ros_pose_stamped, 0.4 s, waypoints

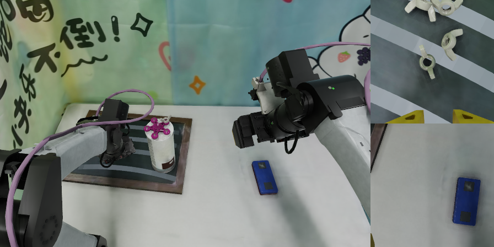R 262 -147 261, 44 13 -89, 29 -96 0, 90. L 317 243 69, 42 18 -89, 45 -89 3, 20. Camera -118 -2 726, 65 5 -76, 7 -100 -1
right_pose: {position: {x: 0.2623, y: -0.1474, z: 0.2609}, orientation: {x: -0.960, y: -0.145, z: -0.236, w: 0.034}}
right_gripper: {position: 0.0900}
left_pose: {position: {x: 0.3171, y: 0.2431, z: 0.0695}, orientation: {x: -0.946, y: -0.226, z: -0.231, w: 0.041}}
left_gripper: {position: 0.0200}

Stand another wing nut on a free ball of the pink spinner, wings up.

right_pose: {position: {x: 0.2626, y: -0.1474, z: 0.2610}, orientation: {x: -0.960, y: -0.145, z: -0.237, w: 0.034}}
right_gripper: {position: 0.0897}
left_pose: {position: {x: 0.3172, y: 0.2465, z: 0.0560}, orientation: {x: -0.935, y: -0.257, z: -0.237, w: 0.063}}
left_gripper: {position: 0.0201}
